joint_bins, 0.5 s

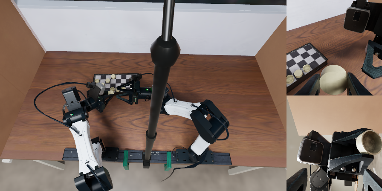R joints 44 94 48 57 -49 105, 221 140 318, -6 99 12, -11 12 -99, 58. L joints 26 43 42 -42 60 32, 228 195 286, 70 -63 -34, -64 -76 8, 30. Camera -196 21 996, 51 1 -86, 3 -100 1

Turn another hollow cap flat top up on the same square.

128 128 128 128 128 128 161 111 197 153 129 85 166 67
